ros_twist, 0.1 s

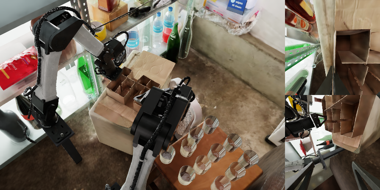R 302 23 152, -21 82 -53, 8 -52 -85, 93. L 358 277 56, 23 6 -97, 23 -97 -1, 2. Camera -32 -327 960, 39 40 -83, 72 -69 0

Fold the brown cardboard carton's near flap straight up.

right_twist: {linear: {x: -0.005, y: 0.002, z: -0.009}, angular: {x: -0.02, y: 0.03, z: 0.01}}
right_gripper: {position: 0.094}
left_twist: {linear: {x: 0.000, y: 0.000, z: 0.000}, angular: {x: 0.00, y: 0.00, z: 0.00}}
left_gripper: {position: 0.000}
